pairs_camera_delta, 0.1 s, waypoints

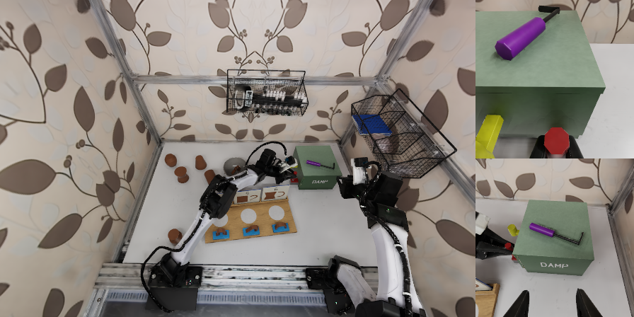R 410 77 755, -6 -35 93, 100 -6 4, 40. L 276 81 972, 95 18 27, 3 78 -63, 16. Camera 898, -1 -63 -77

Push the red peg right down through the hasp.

R: position x=+0 y=+0 z=+0 rotation rx=-0.1 ry=+0.3 rz=+0.0 | L: position x=-1 y=+9 z=+10 rotation rx=-1.4 ry=-0.7 rz=+0.6 grip=-5
